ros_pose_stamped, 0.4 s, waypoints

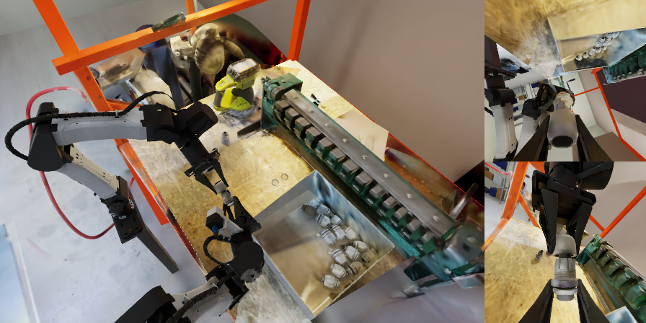R 282 -19 205, 29 96 -1, 79 -23 56, 30. L 275 27 232, 17 -82 -54, 95 0 30, 32. Camera 137 -301 875, 30 47 -83, 85 -52 1
right_pose: {position: {x: 0.2820, y: -0.0193, z: 0.2052}, orientation: {x: -0.419, y: -0.573, z: -0.664, w: 0.236}}
right_gripper: {position: 0.0304}
left_pose: {position: {x: 0.2751, y: 0.0274, z: 0.2315}, orientation: {x: 0.669, y: 0.569, z: -0.228, w: 0.420}}
left_gripper: {position: 0.0316}

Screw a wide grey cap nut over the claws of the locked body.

right_pose: {position: {x: 0.2824, y: -0.0199, z: 0.2054}, orientation: {x: -0.417, y: -0.575, z: -0.664, w: 0.233}}
right_gripper: {position: 0.0000}
left_pose: {position: {x: 0.2791, y: 0.0173, z: 0.2241}, orientation: {x: 0.669, y: 0.570, z: -0.228, w: 0.420}}
left_gripper: {position: 0.0000}
